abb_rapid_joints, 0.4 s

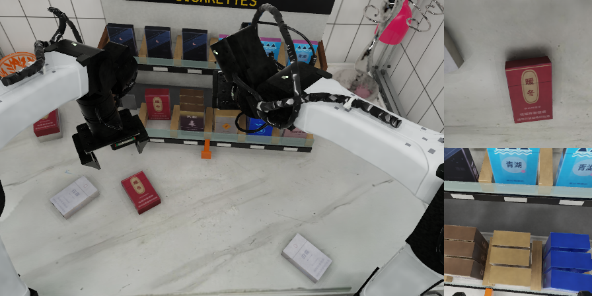R joints 40 93 84 -35 30 28, 394 -82 249, 79 2 -62, 1 -100 -2, 70. L joints -23 103 87 -72 2 -47, 311 165 134, 0 -5 -100, 41 -91 4, 83. Camera -120 3 742, 59 -7 -80, -5 -100 5
T_ROB_R: MoveAbsJ [40.5,93.4,83.7,-35.2,29.9,27.7], vmax, fine, tool0;
T_ROB_R: g_MoveTo 69.6;
T_ROB_L: MoveAbsJ [-22.7,102.6,87.2,-72.2,2.3,-47.4], vmax, fine, tool0;
T_ROB_L: g_MoveTo 83.0;

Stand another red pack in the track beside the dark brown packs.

T_ROB_R: MoveAbsJ [25.5,73.9,73.2,-54.1,12.0,15.6], vmax, fine, tool0;
T_ROB_R: g_MoveTo 69.7;
T_ROB_L: MoveAbsJ [-24.5,111.1,88.9,-71.8,6.8,-55.5], vmax, fine, tool0;
T_ROB_L: g_MoveTo 84.0;
